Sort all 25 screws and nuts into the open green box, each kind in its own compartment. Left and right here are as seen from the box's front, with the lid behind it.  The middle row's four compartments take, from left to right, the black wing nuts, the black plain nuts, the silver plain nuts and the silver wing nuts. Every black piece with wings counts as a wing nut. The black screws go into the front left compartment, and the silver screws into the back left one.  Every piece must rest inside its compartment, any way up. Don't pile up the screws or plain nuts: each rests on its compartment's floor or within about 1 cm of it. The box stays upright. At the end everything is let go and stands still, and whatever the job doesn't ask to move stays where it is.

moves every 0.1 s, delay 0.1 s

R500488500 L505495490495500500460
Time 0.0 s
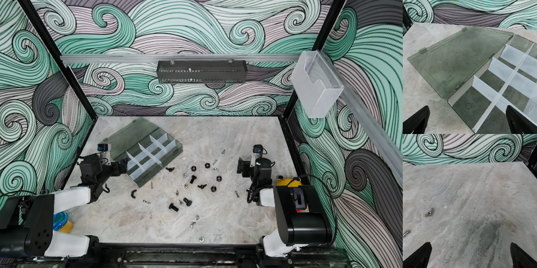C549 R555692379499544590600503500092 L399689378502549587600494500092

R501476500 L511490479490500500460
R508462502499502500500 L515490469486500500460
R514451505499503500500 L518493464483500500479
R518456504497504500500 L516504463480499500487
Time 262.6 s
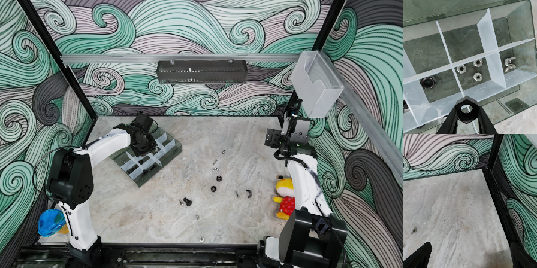C549 R580654382516563576598500479092 L434692391502593536582478552024

L480496498503489499490
L482495499503491499490
L483493500503492500490
L483494499503493500490
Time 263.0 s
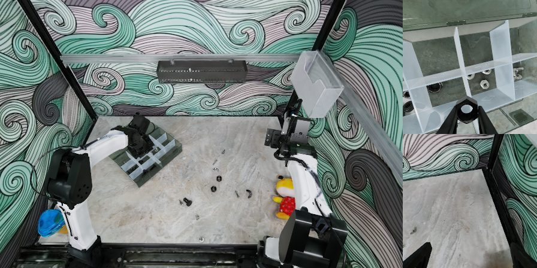C549 R580654382516563576598500479092 L430694392500593537577477560024

L484495498503493500490
L483496497502493500490
L486494497502495501490
L488491498503496501490
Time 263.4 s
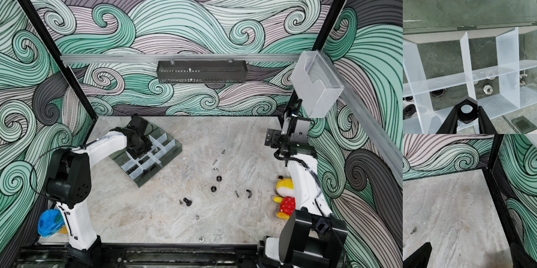C549 R580654382516563576598500479092 L428696392499593537573476563024

L490491497502497501490
L490491496502498501490
L491490496
L490490496
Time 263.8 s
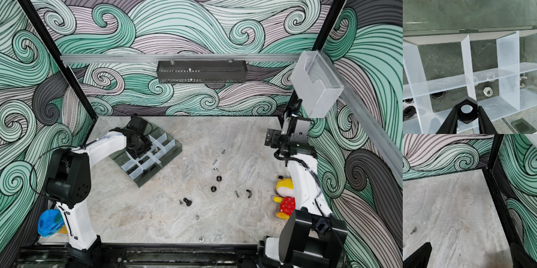C549 R580654382516563576598500479092 L427696392499593538573475564024

L490490496
L490490496
L490490496
L490490496
L492490497
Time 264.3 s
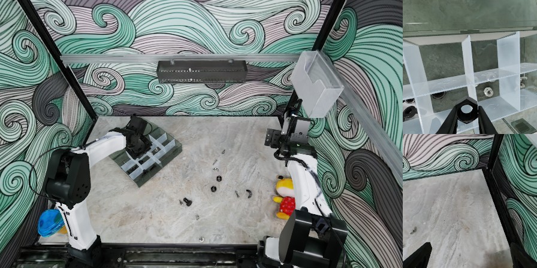C549 R580654382516563576598500479092 L427695392498592538572475564024

L495493498
L498498497
L499502496
L499502496
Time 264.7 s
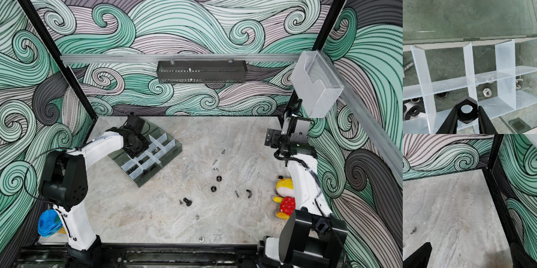C549 R580654382516563576598500479092 L425693392498592540572473565024

L499501497
L499501498
L500501498
L499501498
L499500498
L500500498
L499500498
L499500498
L500500498
L499500498
L499500498
L500510497
L500518497
L500523498
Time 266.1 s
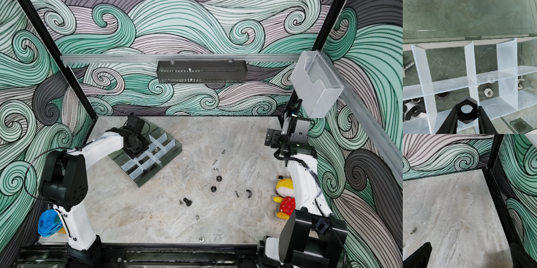C549 R580654382516563576598500479092 L425694392497592540572474565024

L501521500
L501519503
L501520502
L501521501
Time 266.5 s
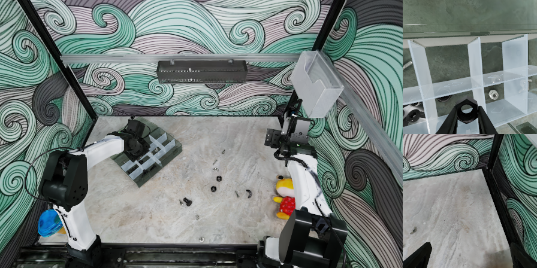C549 R580654382516563576598500479092 L425698391498591541571473564024

L501522500
L500524499497500501490
L500524499497500501490
L500522498497500501490
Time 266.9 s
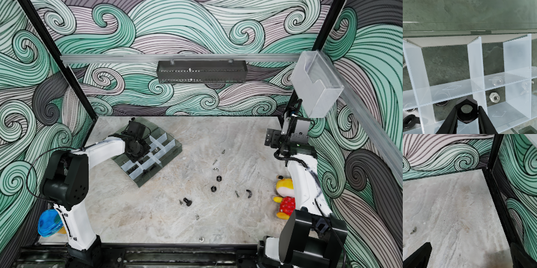C549 R580654382516563576598500479092 L425700392498591542571472564024

L500518499497500501490
L500516498497500501490
L500515499497500501490
L500515498497500501490
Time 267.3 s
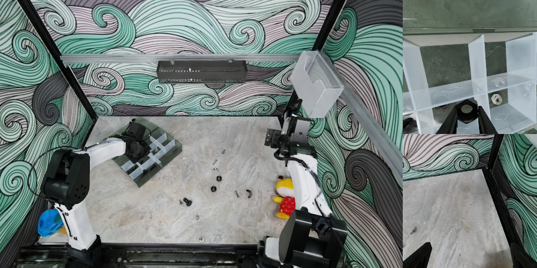C549 R580654382516563576598500479092 L425701392498591542571472564024

L500515498497500501490
L500515498497500501490
L500515497496500502490
L500515497496500502490
L500515497496500501490
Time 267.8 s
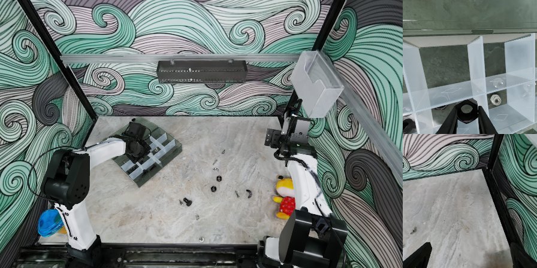C549 R580654382516563576598500479092 L425701392498591542571472564024

L500515497496500501490
L501515497496500501490
L500515497496500501490
L500515497496500501490
L501514497496500501490
L501514497496500501490
L501514497496500501490
L501514497496500501490
L501514497496500501490
L500512497497500501490
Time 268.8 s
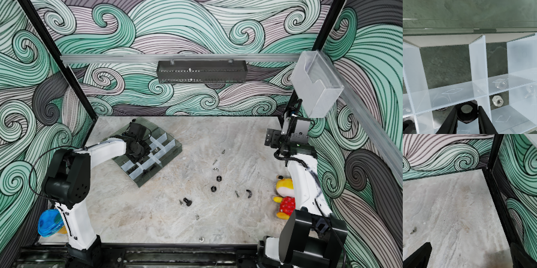C549 R580654382516563576598500479092 L425704392497591540571474565024

L500506499
hold
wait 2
L500500500500500500514
L500500500500500500508
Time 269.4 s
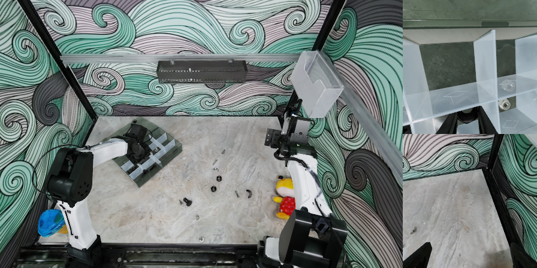C549 R580654382516563576598500479092 L425705391497592539571475565024

L500500500500500500506
hold
hold
hold
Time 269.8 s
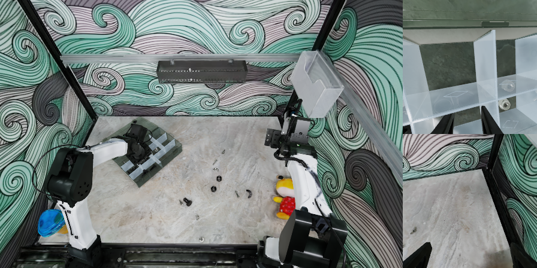C549 R580654382516563576598500479092 L425705391497592539571475565031

hold
L500486500
L500473500
L502450499
L503431498
L512439485500502500500
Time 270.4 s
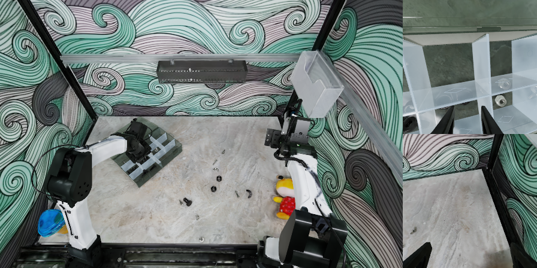C549 R580654382516563576598500479092 L425700392496593537571476566031

L521457471499503500500
L530480458495505501500
L523494465494504501500
L520499465494503502500
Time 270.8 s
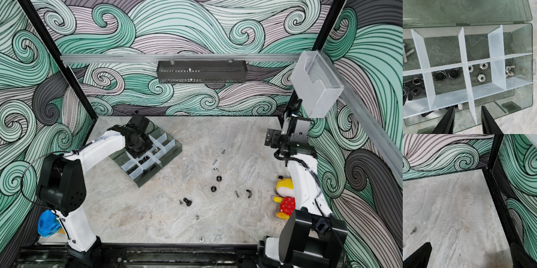C549 R580654382516563576598500479092 L432687387498592539574475563031

L519499466496502502500
L523497462496502502500
L521494468498502501500
L522493469498502500500
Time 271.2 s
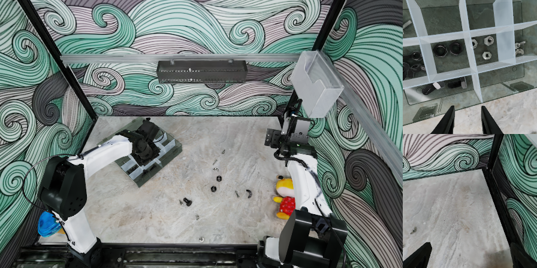C549 R580654382516563576598500479092 L440689377497594533577481561031

L520495468498501501500
L524496463497502501500
L520496468497502501500
L519496468497502501500
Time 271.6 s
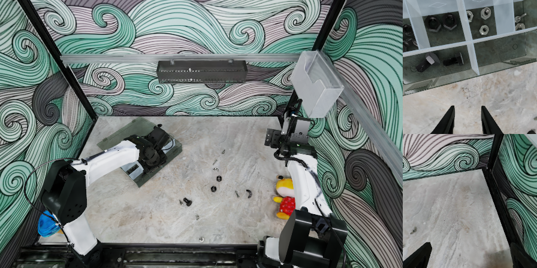C549 R580654382516563576598500479092 L449690369498595531580483558031

L518496468497501502500
L522497463497502502500
L518496468497502502500
L518497468497502502500
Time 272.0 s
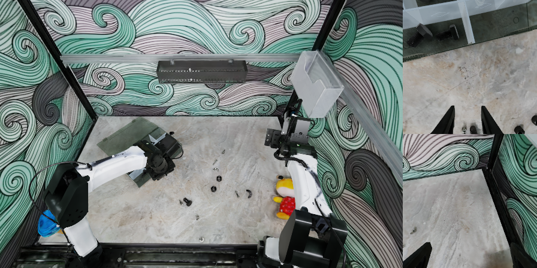C549 R580654382516563576598500479092 L458690360498596528582486555031

L517498468496501502500
L521498465496502503500
L518498471497502502500
L520499472497502502500
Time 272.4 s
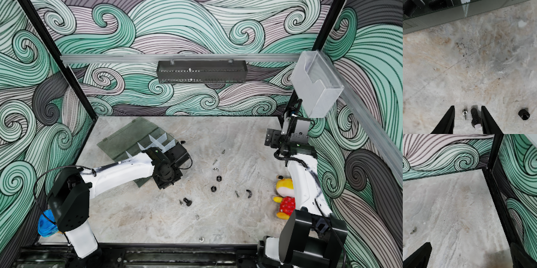C549 R580654382516563576598500479092 L465690350498597526585488552031

L521501471496501503500
L525502467495502504500
L520502472496502503500
L518501471496502504500
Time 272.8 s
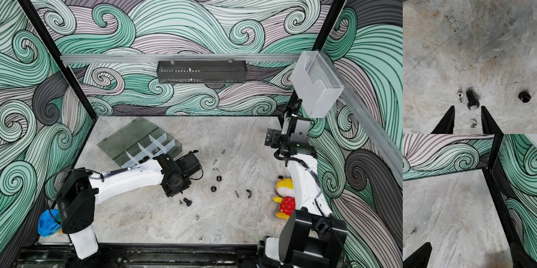C549 R580654382516563576598500479092 L476691340498597524587490548031

L518501470496502504500
L524501466495502504500
L518501470495502504500
L517502469495502504500
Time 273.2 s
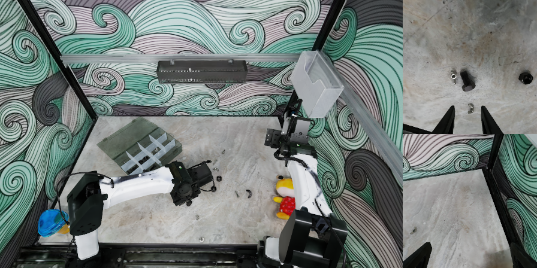C549 R580654382516563576598500479092 L483692333497597522589492545031

L517503468494502504500
L520503466494502504500
L518503468494502504500
L509510476495501504500
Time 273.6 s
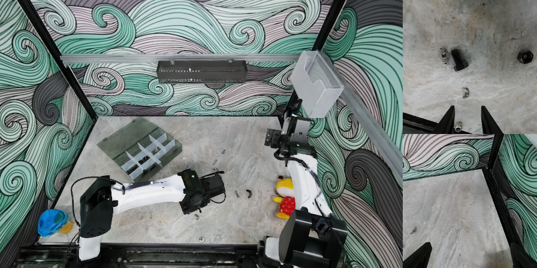C549 R580654382516563576598500479092 L491693326496598521591495542031

L501515485495500504500
L497518490495500504500
L497519491496500503500
L497518492496500503500
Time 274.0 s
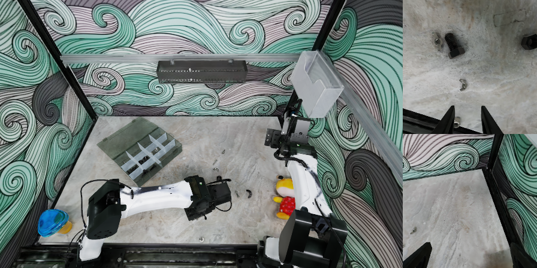C549 R580654382516563576598500479092 L494697322495598519591497541031

L497516492496500503500
L498515492496500502500
L497514492497500502500
L497514491497501502500
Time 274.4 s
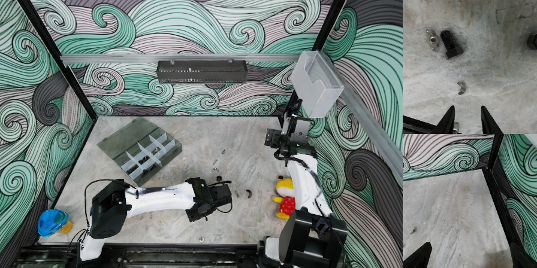C549 R580654382516563576598500479092 L494700322494598518591497541031

L497514491497501503500
L496511491496501503500
L495509491496501503500
L495506491497501502500
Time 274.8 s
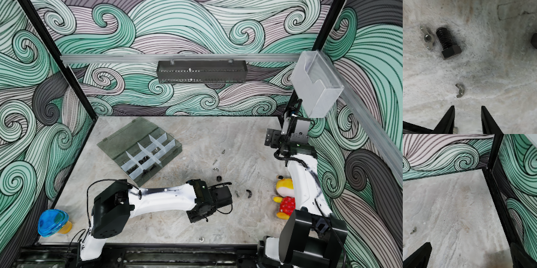C549 R580654382516563576598500479092 L495702322495598518591497541031

L494505492497501502500
L494505492497500503500
L494503492497501503500
L495503492497501503500
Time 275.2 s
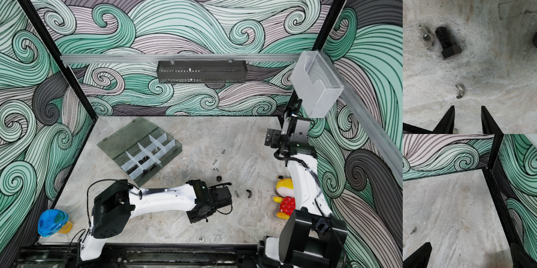C549 R580654382516563576598500479092 L495703322495598518591497541031

L495503492497501503500
L495503492497501503500
L495503492497501503500
L495503492497501503500
L495503492497500502500
L495502494497500502500
L495501496
L495501498
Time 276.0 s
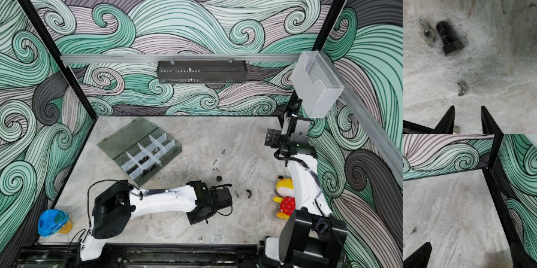C549 R580654382516563576598500479092 L494703320494598517592499540031

L496501498
L496501498
L496501499
L496501499
L496501499
L496501499
L496501499
L496501499
L496501499
L496501499
L497501499
L498501500
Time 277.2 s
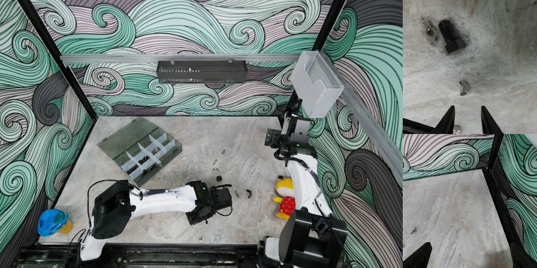C549 R580654382516563576598500479092 L494704320493599516592500540031

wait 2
L498507501
L497513502
L497517502
L500517503
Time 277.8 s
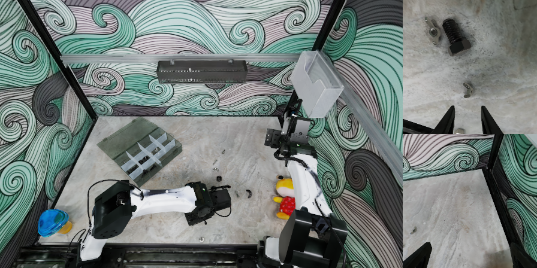C549 R580654382516563576598500479092 L492706319491598515592503540031

L504513504
L505511504
L505510505501501497500
L504510504
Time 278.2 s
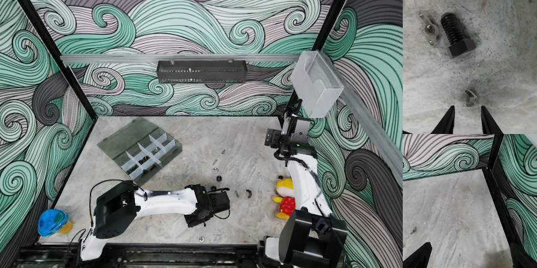C549 R580654382516563576598500479092 L492710319491598515592503540031

L503511505
L503508505
L503505505
L503502505
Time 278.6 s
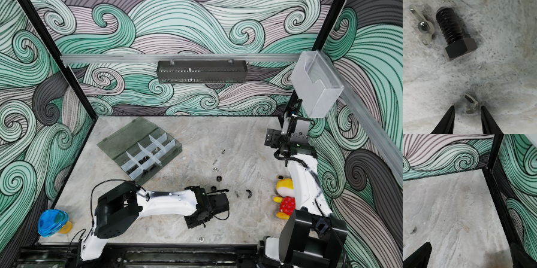C549 R580654382516563576598500479092 L492712319491599515592502540031

L503501505
L503501505
L502501505
L502501505
L502501505
L502501504
L502501504
L502501504
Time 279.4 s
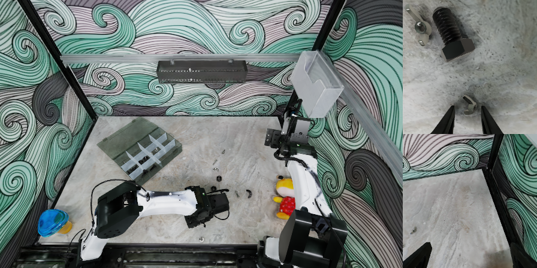C549 R580654382516563576598500479092 L492712319492599515592501540031

L502501503
L501501503
L501501503
L501501503
L501501503
L501501503
L501501502
hold
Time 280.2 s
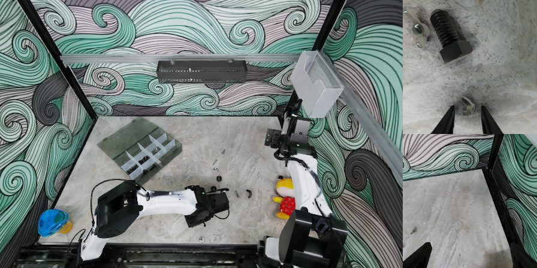C549 R580654382516563576598500479092 L492712320493599515592501540031

hold
hold
hold
hold
L500500501500499500470
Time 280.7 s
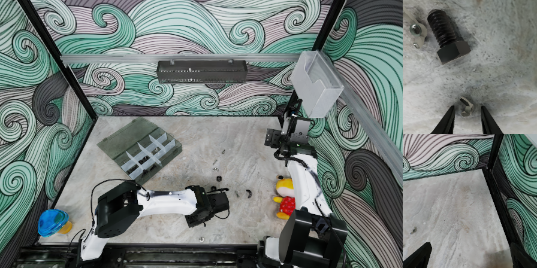C549 R580654382516563576598500479092 L492713320493599515592500540031

L500500501500499500470
L500500501500499500487
L500500501500500500488
L501500501500500500488
L500500501
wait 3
L500488501
L500475501
L494462515501504501490
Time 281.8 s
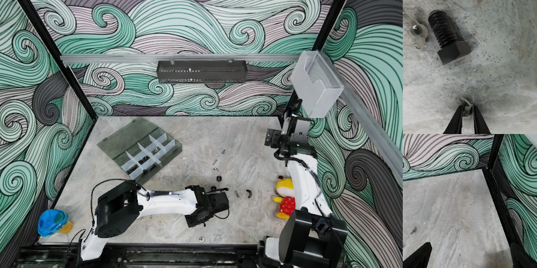C549 R580654382516563576598500479092 L492712320492599515592501540014

L489450528502509501490
L484454539503512501490
L480459543504515501490
L481466542504517501490
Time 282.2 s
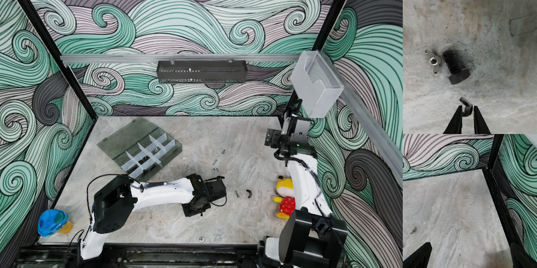C549 R580654382516563576598500479092 L488705328491598515594504535014

L488473528504515501490
L490473529505515500490
L491471533506516499490
L489469540506517499490
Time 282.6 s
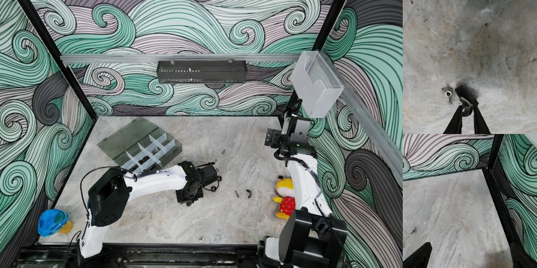C549 R580654382516563576598500479092 L482703338489598515597508523014

L493469534507513498490
L493469536507514498490
L492469536508515498490
L491468542508517498490
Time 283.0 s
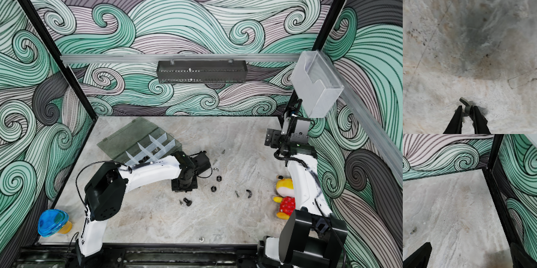C549 R580654382516563576598500479092 L477701348489598517599509512014

L494470535508513497490
L494469538509513497490
L494469539509515498490
L493467545509517497490
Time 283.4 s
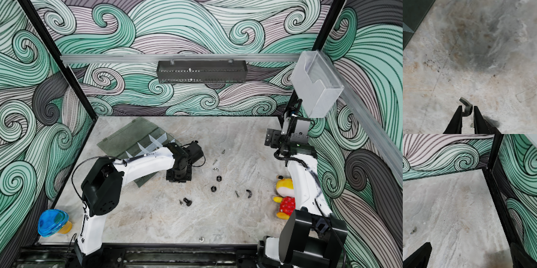C549 R580654382516563576598500479092 L471699358490598518599511500014

L497470537509513497490
L494473538508513498490
L493476538508515499490
L492475544508517499490
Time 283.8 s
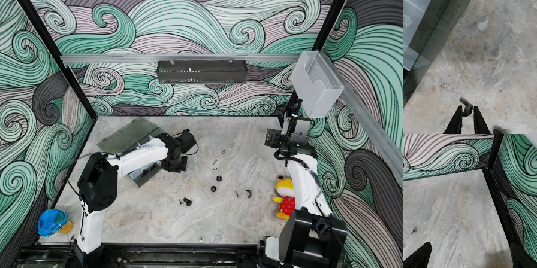C549 R580654382516563576598500479092 L467694369493597523599510489014

L496481535507513499490
L494485536506513499490
L495487536505515499490
L494486543506517498490
